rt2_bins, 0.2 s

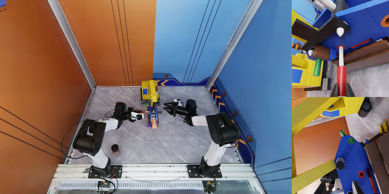R 396 -89 151, 42 90 -13, -26 -2 -96, 36. L 368 94 112, 46 -81 -38, -68 -4 -73, 13. Camera -128 55 874, 65 0 -76, 0 -100 0

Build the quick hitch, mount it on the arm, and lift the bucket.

0 128 128 128 128 128 128 158 127 122 129 127 127 126 233
